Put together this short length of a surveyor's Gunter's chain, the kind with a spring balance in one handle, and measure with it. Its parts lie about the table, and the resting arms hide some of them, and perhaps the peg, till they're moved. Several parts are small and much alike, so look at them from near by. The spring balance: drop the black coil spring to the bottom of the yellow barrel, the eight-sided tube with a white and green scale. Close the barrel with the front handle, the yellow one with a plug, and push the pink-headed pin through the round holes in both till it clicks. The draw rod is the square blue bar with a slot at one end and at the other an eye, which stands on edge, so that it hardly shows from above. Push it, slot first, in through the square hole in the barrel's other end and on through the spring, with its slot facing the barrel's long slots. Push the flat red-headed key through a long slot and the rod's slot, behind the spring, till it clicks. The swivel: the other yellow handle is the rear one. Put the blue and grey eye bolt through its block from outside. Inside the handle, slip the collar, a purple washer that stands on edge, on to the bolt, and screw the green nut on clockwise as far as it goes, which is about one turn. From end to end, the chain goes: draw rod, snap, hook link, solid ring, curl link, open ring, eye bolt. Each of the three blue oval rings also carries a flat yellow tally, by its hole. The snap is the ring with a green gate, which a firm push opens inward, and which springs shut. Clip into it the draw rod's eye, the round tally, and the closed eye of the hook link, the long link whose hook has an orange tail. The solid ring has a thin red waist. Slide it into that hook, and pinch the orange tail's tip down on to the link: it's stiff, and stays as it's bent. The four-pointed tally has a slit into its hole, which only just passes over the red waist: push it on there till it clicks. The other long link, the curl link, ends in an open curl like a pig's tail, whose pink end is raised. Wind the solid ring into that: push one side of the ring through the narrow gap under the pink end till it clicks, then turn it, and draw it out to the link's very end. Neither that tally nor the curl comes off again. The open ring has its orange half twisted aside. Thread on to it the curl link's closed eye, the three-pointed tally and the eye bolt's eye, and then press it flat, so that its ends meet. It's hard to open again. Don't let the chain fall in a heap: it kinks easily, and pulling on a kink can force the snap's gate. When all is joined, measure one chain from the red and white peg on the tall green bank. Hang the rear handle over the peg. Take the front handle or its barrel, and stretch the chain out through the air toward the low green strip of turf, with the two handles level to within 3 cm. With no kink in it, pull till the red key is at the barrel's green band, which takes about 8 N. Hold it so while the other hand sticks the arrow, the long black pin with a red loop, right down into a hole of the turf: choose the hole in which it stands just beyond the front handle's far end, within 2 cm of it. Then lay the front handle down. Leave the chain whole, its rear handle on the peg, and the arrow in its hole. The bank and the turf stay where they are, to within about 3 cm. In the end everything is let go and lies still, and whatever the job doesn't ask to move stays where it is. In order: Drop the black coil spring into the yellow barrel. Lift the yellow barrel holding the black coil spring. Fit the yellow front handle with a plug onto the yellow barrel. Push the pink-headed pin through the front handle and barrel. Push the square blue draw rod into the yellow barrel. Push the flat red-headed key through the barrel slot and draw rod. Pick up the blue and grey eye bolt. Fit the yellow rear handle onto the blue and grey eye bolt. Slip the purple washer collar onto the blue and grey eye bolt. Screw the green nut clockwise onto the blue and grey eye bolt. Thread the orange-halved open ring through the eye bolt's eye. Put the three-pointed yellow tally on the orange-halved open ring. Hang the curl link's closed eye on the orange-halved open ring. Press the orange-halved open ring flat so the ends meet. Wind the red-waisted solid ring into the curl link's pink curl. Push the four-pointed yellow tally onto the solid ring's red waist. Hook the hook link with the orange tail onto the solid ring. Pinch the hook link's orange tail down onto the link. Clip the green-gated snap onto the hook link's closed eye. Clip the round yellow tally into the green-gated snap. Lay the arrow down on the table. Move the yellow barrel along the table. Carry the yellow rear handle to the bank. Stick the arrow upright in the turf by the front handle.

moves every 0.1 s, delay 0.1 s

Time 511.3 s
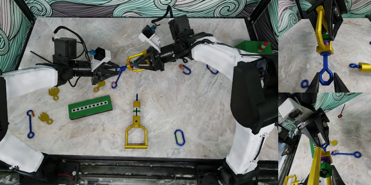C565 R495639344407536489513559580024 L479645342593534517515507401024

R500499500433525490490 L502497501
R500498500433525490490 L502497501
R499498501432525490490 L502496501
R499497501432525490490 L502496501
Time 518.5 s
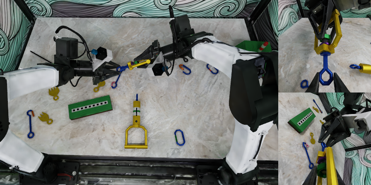C565 R495639345407536489463420548024 L479646343592535517516506402024

R499498497 L503495500503501499490
R499497497 L503495500503502499490
R499497497483506497490 L503495500503502499490
R498497497466512495490 L503495500503501499490
R498498497452518492490 L503495500503501499490
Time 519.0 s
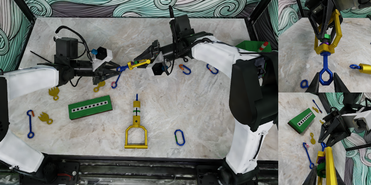C565 R495639345407536489464426557024 L479646343592535518517506402024

R498497497445521491490 L504494500503502498490
R498496497441522491490 L504494499503502498490
R498496497440523491490 L504494499503502498490
R499496496439523491490 L505494499503502498490
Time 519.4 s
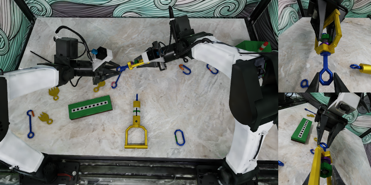C565 R495639346407536489476468592024 L479646343592536518517505402024

R499496496438523490490 L505494499503502498490
R499496497438523490490 L505494499504502498490
R499496497437523490490 L504494500504502498490
R499496497437524490490 L505493500504502498490
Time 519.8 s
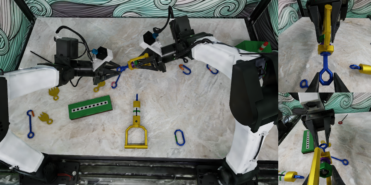C565 R495640345407535489497524597024 L480646343592536518517505402024

R499495497437524490490 L505493500504502498490
R499495497437524490490 L504493500504502498490
R499495497438524490490 L505493500504502498490
R499495498438523490490 L505493501504502498490
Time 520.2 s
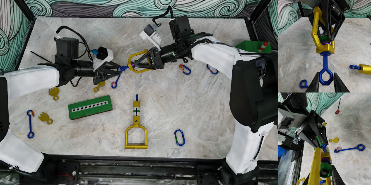C565 R496640345407535489523578558024 L480646343592536517517505402024

R499495498438523490490 L505493501504502498490
R498495498438523490490 L504492501504502498490
R498494499438523490490 L504492502505502498490
R498494500439524490490 L504492502505502498490
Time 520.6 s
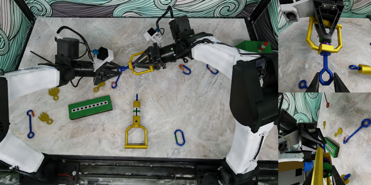C565 R496640344407535489535594507024 L480646342592536517517504401024

R498494500439523490490 L504492502505502498490
R498494501439523490490 L504492503505501498490
R498494501439523490490 L504491503505501498490
R498494502439523490490 L503491504505501498490
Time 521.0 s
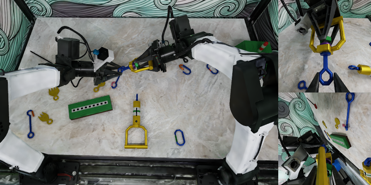C565 R496640343407536489535573441024 L481646342592536516516504401024

R498495502439523490490 L503492504505501498490
R497495502439524490490 L503492504505501499490
R497496503439524490490 L503492504505500499490
R497496503455517493490 L503493504505500499490
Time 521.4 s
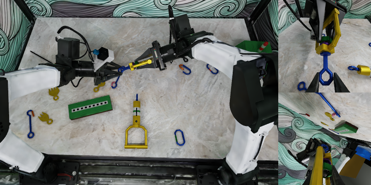C565 R496639343407536489524532408024 L481646342592535516515504401024

R498496503472511495490 L502493505505500499490
R498496503486506498490 L502493505505500499490
R498497503492503499490 L502493505505500499490
R498497503496501499490 L502493505505500499490
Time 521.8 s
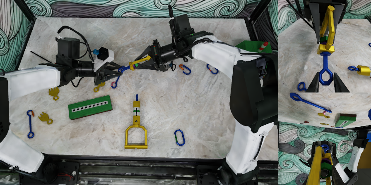C565 R496639343408537489516510402024 L481645342592535516515504401024

R498497503 L502493505505500499490
R498497503 L502493504505500499490
R498497503 L502494504504500499490
R498498502 L502494504504500499490
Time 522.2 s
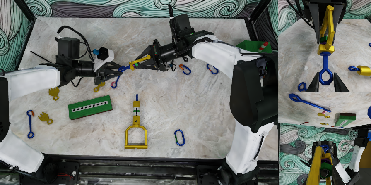C565 R496639343408537489515509402024 L481645342592534516515505401024

R497499502 L502495503503500500490
R497499501 L502496503
R497499501 L502495503
R498500501 L502495503
R498499501 L502496503
R497500501 L502496503503500500490
R497500501 L502496503503500500490
R497500501 L502496503503500500490
R498500501 L502496503503500500490
R498499501 L502496503503500500490
R498500501 L501496503
